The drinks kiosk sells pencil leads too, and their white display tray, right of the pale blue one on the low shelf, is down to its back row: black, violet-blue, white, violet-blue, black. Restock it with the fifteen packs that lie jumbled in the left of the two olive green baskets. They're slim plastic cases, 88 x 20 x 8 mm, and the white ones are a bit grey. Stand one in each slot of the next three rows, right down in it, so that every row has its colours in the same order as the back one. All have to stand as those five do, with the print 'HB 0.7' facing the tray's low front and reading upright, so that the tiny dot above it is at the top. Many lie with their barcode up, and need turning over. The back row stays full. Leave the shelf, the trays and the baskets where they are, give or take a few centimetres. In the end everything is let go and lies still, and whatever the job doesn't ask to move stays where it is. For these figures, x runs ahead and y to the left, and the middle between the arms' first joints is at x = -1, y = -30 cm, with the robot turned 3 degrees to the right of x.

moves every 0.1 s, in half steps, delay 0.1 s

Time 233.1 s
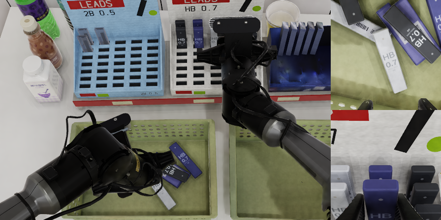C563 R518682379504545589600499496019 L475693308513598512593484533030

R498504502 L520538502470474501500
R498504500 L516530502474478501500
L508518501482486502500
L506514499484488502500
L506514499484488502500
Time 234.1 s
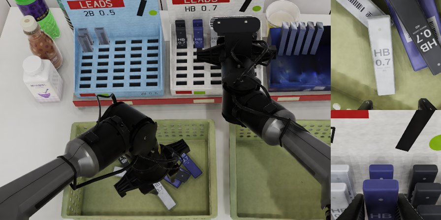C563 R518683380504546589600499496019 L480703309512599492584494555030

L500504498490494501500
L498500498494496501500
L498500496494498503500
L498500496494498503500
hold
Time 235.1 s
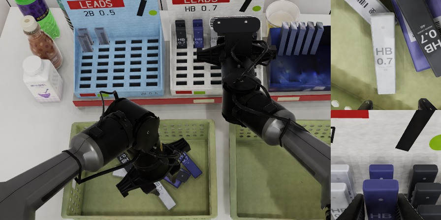C563 R518683380504546589600499496019 L480704309511599488582498557030

hold
R500502500 L494522503502498502500
L488538505
R500504500 L487546507504496502500
R500504500 L491546507
R500506500 L494540505
R500506500 L494534505
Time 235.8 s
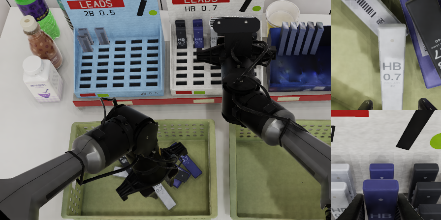C563 R518683380503546589600500496019 L479710309510599488580499560030

R502506500 L494530505
R502508500 L496526502
R502508498 L498524502
R502512498 L498522502
R502514498 L498522500
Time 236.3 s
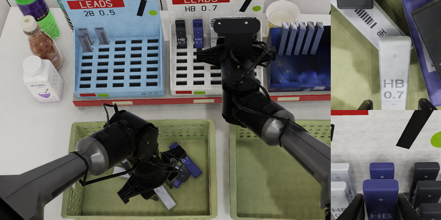C563 R518683380503546589600501496019 L478714309510599489580499560030

R500516500 L498518500
R500516500 L496516500
R502512498 L498512500
R502508498 L498510500
R502506498 L498508498
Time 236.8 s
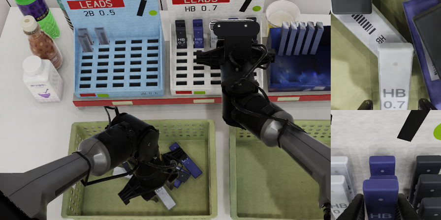C563 R518685380503546589600501496019 L478716309510599489580499560030

R502504500 L498508498
R502504498 L498506498
L498504500
hold
hold
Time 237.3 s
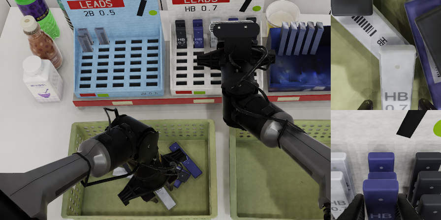C563 R518686379504546589600500496019 L478717309510599489580498560030

hold
hold
L500500500500498502482
R500500500 L500500500500498502482
R500502500 L500500500500498502490
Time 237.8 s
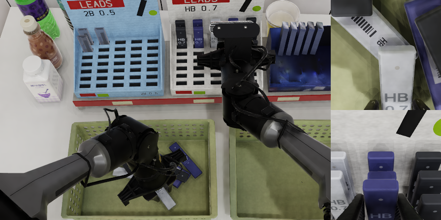C563 R518686379504546589600500496019 L478718309510599489580498559020

L500500502500498500493
R500504500 L500484502500500500493
R498504500 L500468502500500500493
R498504500 L498458504504514502490
R498506500 L492452503506528501490
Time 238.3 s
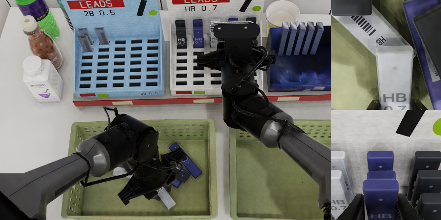C563 R518686379504546589600500496019 L478716309510599490580498559019

R498506500 L486462503506542503504
R498508500 L486472503506550503500
R498508500 L486482503506552503490
R498508500 L486484505506552503490
R498508500 L488486505506552501504
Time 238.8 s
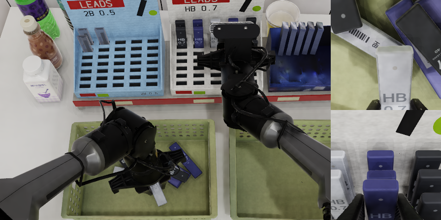C563 R518687380504546589600500496019 L475711310506599491593498536019

R498508500 L488486505506552501500
R498510500 L486486505506552503490
R500510500 L485488506506552503490
R500508500 L485488506506552503504
R500508500 L485488506504552504500
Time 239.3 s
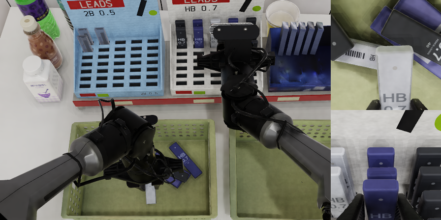C563 R518688379504546589600500496019 L473711312502600494600498501019

R500508500 L484490504505552506490
R500508500 L482490504503552506490
R498508500 L482490504503552506504
R498508500 L482490504503552506500
R500508500 L484490504503552506490
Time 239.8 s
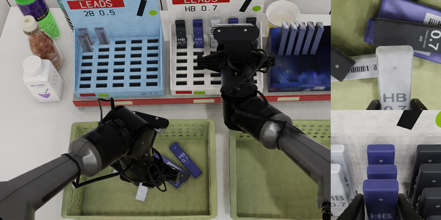C563 R518688379504546589600500496019 L471710313498600496594501466019

R500508500 L482490502501552508490
R500508500 L482490502501552508504
R500508500 L480490502501552508500
R500508500 L482490504501552508490
R500508500 L482490502499552508490
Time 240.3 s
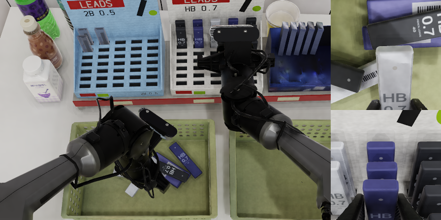C563 R518689379504546589600500496019 L468709314494600499576504436019

R500508500 L480490502499552508504
R500508500 L480490502499552508500
R500508500 L480490502497550508490
R500506500 L480492500497550510490
L480490500497550510504
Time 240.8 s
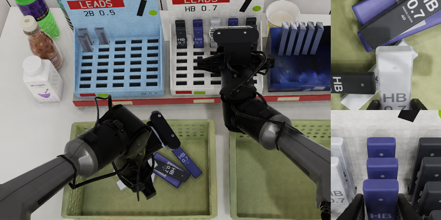C563 R518690379503546589600500496019 L465708315490599502549507413019

L480490502497550510500
L480490502495550511490
L480490502495552511490
L480498502493550513504
R500502500 L482504502492548515500
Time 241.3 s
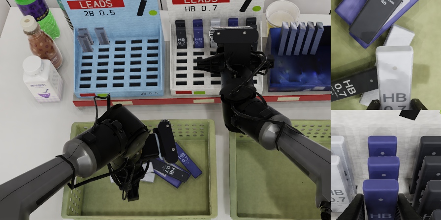C563 R518690379503546589600500497019 L462707317485599504516507402019

L486512499489532513490
L488520497489518513490
L492520497491508509504
L496514498495504507500
L498512498495502507490
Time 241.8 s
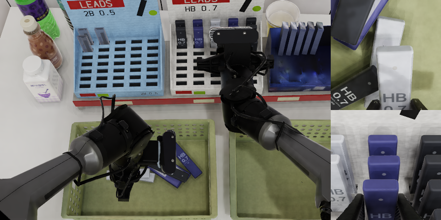C563 R517690379503546589600500497019 L460710317479598502499502400019

R500502500 L498514498495502507490
L498510498494502505504
L498506500
L498504500496500504490
L500502500
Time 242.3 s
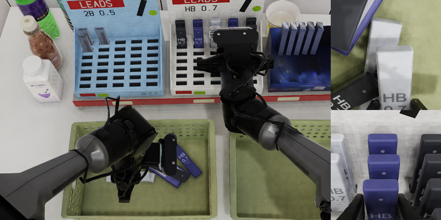C563 R518691379503546589600500497019 L460713316476597500498499400019

L500500500498500502504
hold
L500496502500500502490
hold
L500496502500500502504
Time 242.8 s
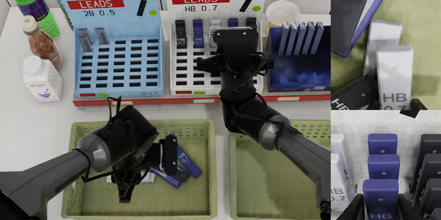C563 R518691379503546589600500497019 L460714317476597499498499400019

hold
L498498500498500500490
L500500498
L500500498500500500504
hold
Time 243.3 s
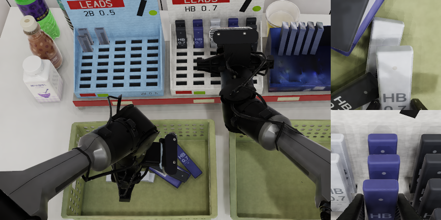C563 R518691379503546589600500497019 L460713317475597499498499400019

L500500498500500500514
L500500500500500500512
L500500500500500500507
hold
hold
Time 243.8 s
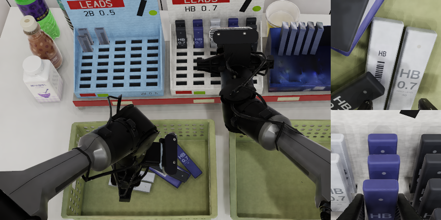C563 R518691379503546589600500497019 L460713317475597499498499400030

hold
L500486500504502496500
L500472500505502493500
L491464493500502480500
L480466486491500471500
L478474480484500463500
L482482480484502459500
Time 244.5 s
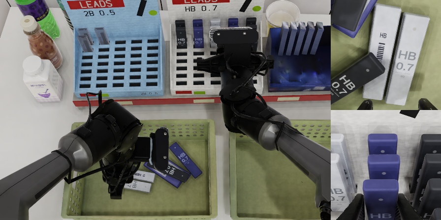C563 R518691379503546589600500497019 L458708317485599498499498400030

L488484483487502457500
L493484489491502457500
L498480498499502456500
L501476506505500455500
L499472512513500454500
